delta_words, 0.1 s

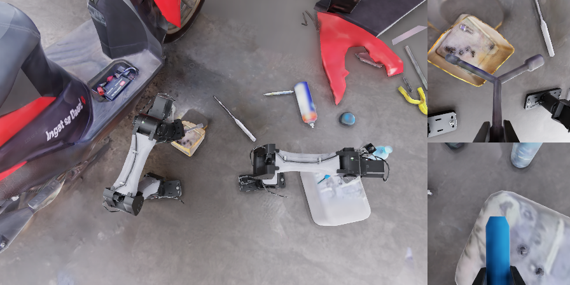R 473 1061 211, 33 91 25, 58 2 -81, 22. L -127 1065 330, 38 91 12, 91 -40 14, 14. Camera 1298, 0 96 27, 100 0 0

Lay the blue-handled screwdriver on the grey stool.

R right 20 up 2 near 40 tipaway 1 cw 7 tipright 3 close 22 L right 0 close 14
